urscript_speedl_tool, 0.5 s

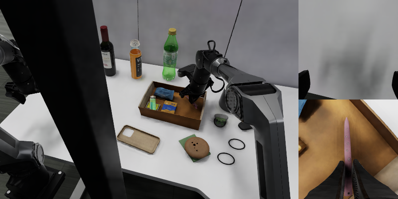R 173 610 620, -7 99 15, 89 -1 46, 8. L -378 522 524, -3 99 16, 100 4 -6, 99. Camera 653, 0 70 71, 100 0 0

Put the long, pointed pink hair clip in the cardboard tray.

speedl(in_tool([-0.002, 0.000, 0.010, -0.01, 0.00, 0.00]), a=5) # right
rq_move(185) # right
speedl(in_tool([0.000, 0.000, 0.000, 0.00, 0.00, 0.00]), a=5) # left
rq_move(0) # left
